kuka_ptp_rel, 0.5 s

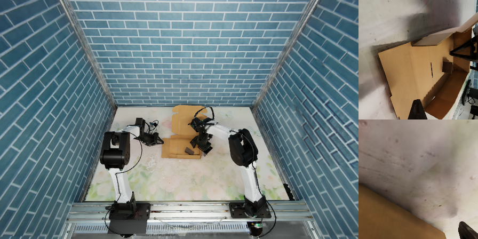R joints 32 128 98 -66 -6 74, 335 -82 20, -14 4 -99, -69 -72 7, 85. L joints -2 116 71 -35 49 2, 381 166 49, 9 -76 -65, -16 -65 74, 0. Camera -121 66 888, 64 -1 -77, -1 -100 1

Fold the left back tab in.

R: PTP_REL {A1 -0.04, A2 -0.18, A3 -0.24, A4 0.23, A5 0.01, A6 -0.43}
R: GRIP(85.9)
L: PTP_REL {A1 2.00, A2 1.19, A3 -0.68, A4 0.95, A5 1.72, A6 -10.49}
